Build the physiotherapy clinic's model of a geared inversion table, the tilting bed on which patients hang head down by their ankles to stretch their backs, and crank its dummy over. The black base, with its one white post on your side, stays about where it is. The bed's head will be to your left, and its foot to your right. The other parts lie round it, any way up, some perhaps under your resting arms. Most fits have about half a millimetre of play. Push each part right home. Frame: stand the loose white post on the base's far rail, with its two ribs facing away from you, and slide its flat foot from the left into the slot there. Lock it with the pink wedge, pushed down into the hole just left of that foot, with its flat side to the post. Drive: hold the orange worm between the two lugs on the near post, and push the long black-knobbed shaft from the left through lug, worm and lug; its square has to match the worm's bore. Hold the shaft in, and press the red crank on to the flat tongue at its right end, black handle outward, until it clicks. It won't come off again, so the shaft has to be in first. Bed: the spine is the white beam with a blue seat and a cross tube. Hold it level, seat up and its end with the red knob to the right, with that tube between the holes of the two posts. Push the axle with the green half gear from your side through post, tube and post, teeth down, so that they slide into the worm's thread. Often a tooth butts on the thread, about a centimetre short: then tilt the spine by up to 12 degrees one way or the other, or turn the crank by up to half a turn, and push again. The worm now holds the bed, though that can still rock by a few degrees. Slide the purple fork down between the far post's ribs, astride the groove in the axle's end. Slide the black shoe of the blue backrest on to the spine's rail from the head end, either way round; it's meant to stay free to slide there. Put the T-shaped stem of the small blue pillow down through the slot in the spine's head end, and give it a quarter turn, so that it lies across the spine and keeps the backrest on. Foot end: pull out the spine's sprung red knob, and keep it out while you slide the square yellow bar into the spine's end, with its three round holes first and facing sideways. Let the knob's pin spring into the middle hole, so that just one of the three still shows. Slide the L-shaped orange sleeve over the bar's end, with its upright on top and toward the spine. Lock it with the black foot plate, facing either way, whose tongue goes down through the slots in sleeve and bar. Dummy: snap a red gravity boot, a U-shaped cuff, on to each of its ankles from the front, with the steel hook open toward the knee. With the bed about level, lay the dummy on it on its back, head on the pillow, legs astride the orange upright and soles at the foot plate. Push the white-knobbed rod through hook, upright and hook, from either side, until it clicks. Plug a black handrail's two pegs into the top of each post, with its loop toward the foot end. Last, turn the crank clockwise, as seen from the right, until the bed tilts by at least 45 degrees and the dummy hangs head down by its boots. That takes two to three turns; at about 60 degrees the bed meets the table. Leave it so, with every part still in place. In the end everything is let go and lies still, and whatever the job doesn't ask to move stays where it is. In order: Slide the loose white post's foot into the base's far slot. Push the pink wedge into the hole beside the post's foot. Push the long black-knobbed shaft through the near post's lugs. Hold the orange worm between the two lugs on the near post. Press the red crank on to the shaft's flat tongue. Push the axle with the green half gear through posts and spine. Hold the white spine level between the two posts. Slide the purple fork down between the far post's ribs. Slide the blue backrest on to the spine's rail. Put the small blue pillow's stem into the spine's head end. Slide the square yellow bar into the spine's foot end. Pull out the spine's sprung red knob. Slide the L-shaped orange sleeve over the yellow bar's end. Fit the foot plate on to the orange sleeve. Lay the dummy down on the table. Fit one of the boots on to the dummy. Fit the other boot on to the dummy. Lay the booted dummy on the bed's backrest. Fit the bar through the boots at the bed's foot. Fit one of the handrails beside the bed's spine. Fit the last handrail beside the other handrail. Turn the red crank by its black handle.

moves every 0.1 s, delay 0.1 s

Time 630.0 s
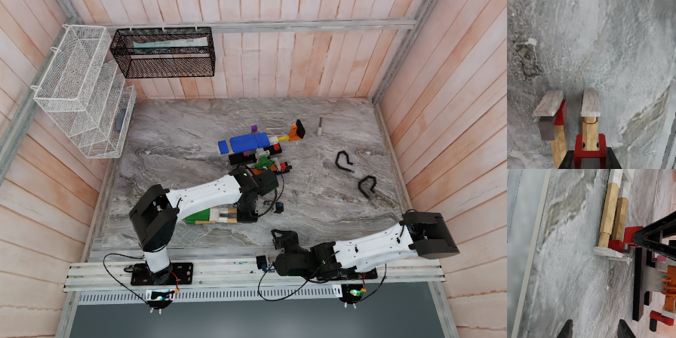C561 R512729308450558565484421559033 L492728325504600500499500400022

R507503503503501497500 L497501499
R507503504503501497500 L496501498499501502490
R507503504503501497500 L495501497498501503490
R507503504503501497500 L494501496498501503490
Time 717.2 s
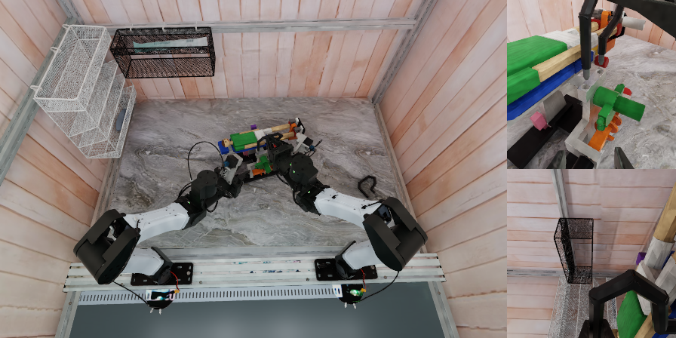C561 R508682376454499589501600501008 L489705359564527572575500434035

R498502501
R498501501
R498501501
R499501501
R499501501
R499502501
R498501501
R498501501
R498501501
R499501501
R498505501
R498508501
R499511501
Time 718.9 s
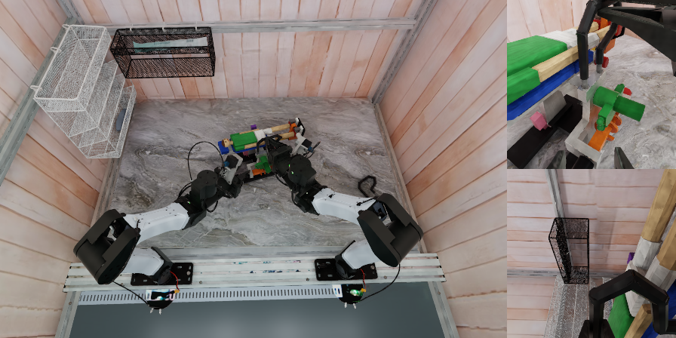C561 R508685376454499589501600501008 L489705359564527572575500434035

R499519500497499499493
R499520500496499498493
R498522500496499498493
R498522500495499497493
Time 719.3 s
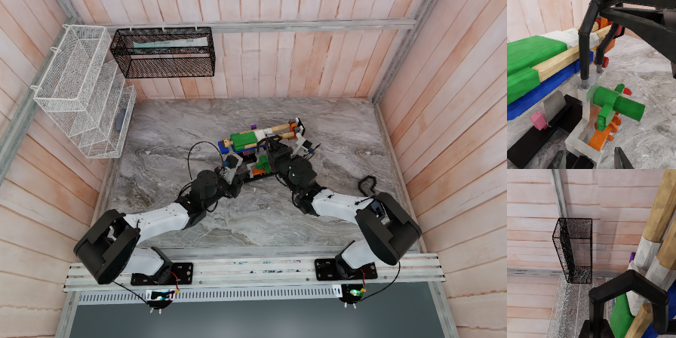C561 R508685376454497589500600503008 L489705359564527572575500434035

R498522501495499497493
R498522501494499496493
R498522501494499496493
R498517501495500497493
R498511502497500497493
R498511502497500497493
R498512502496500497493
R498512502496500497493
R499512502496500497493
R499512502496500497493
R499512502496500497493
R498512502496500497493
R499512502496500497493
R498511502497500497493
R499511502497500497493
R498512502497500497493
R499511502497500497493
R498511502497500497493
R499502501498499499493
R499493500500499500493
R499495500499499499493
R500496500
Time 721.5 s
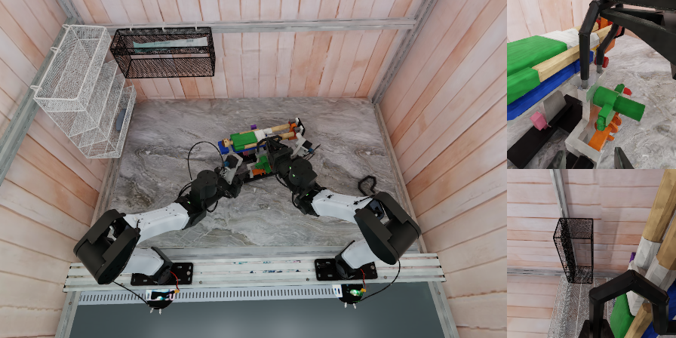C561 R508685376454496589499600504008 L489705359564527572575500434035

R500504500498499498493
R500512500497499497493
R500514500497500497493
R500516500497499497493
R500517500497499497493
R500519500497499497493
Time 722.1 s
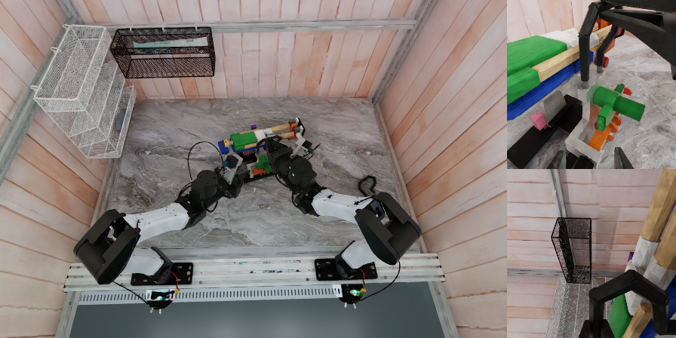C561 R508685376454497589500600503008 L489705359564527572575500434035

R500519500497500497493
R500518500497499497493
R500518500496499496493
R499518500496499496493
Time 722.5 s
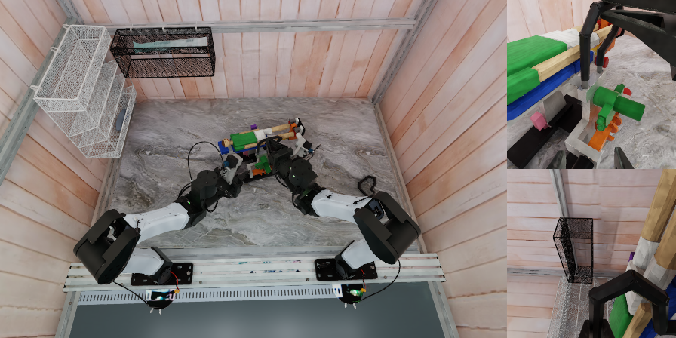C561 R508685376454496589499600504008 L489705359564527572575500434035

R499514501496500497493
R499511502497500498493
R499511502497500498493
R499511502497500497493
R499511502497500497493
R499511501497500497493
R499511501497500497493
R499511502497500497493
R499511502497500497493
R498511502497500497493
R499511502497500497493
R499511502497500497493
R499511501497500498493
R499511502497500497493
R499511502497500497493
R499506501497500498493
R500502500497499497493
R501502501496499497493
R501503502495500497493
R502505501496500498493
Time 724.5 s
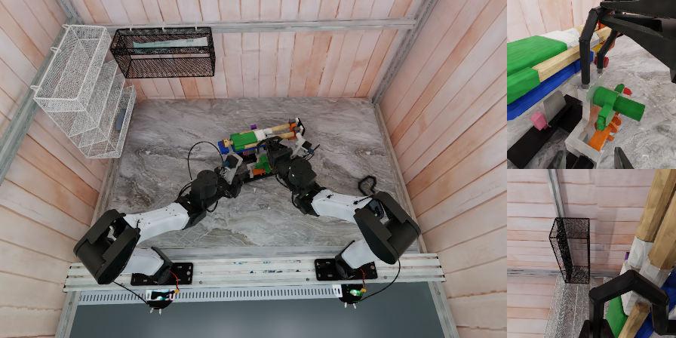C561 R508687376454499589501600502008 L489705359564527572575500434035

R503508500497500498493
R503509499497500498493
R503512499497500498493
R502509499498500499493
R501505499500500500493
R501507498
R501507498
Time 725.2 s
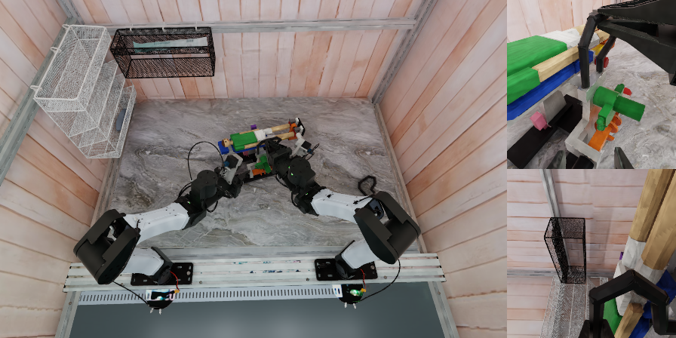C561 R508688376454501589502600500008 L489705359564527572575500434035

R501506498
R501506498
R500503499
R500500500501500500493
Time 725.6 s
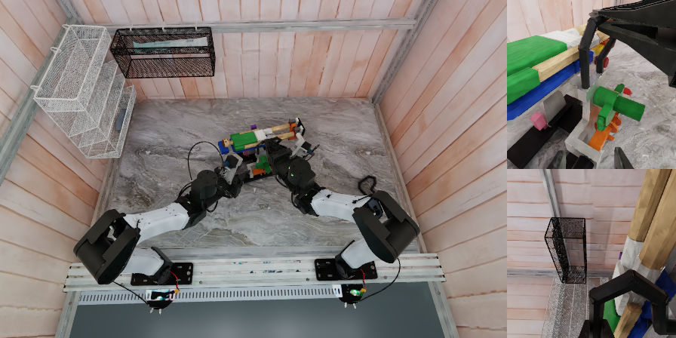C561 R508688376454500589501600501008 L489705359564527572575500434035

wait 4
R500500500500500500523
R500500500500500500523
R500500500500500500518
hold
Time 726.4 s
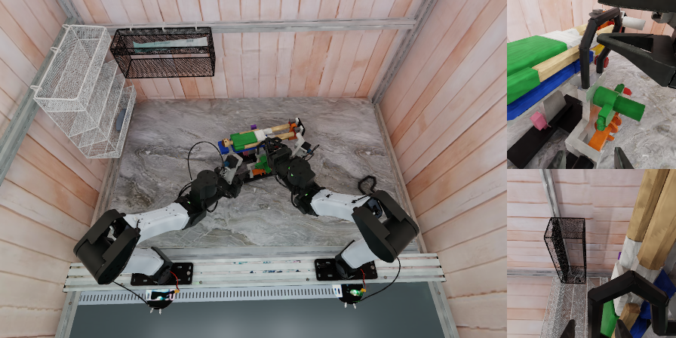C561 R508688376454500589502600501030 L489705359564527572575500434035

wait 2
R502491492503500501500
R504484485505499502500
R509488480504500501500
R511490477502500501500
R510492479
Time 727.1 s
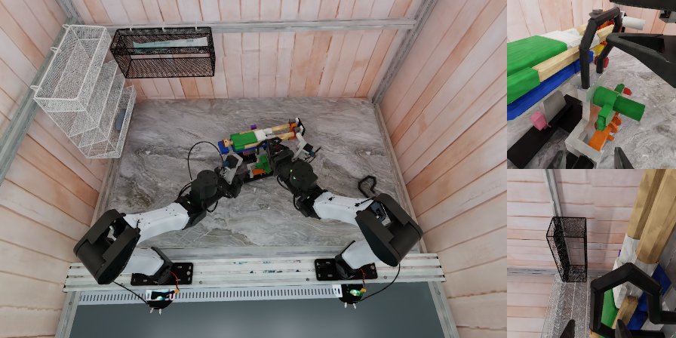C561 R509688373453499588501600502030 L489705359564527572575500434035

R509496482
R512505489497500496500
R515511495495500492500
R521519497491500487500
